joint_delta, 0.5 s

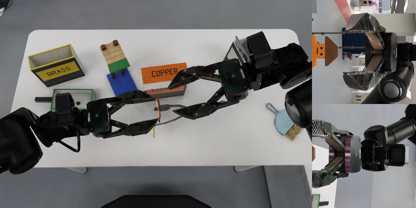R joints -28 -42 14 -124 -34 41 75, 353 -32 350, -18 92 -34, 98 19 0, 55. L joints -44 71 -76 -122 56 -19 -24, 346 6 302, 19 -98 0, -98 -19 1, 50. Camera 145 8 848, 37 -1 -93, 0 -100 1

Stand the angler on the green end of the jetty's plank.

R506521534494522496473501 L500500500500500500500489
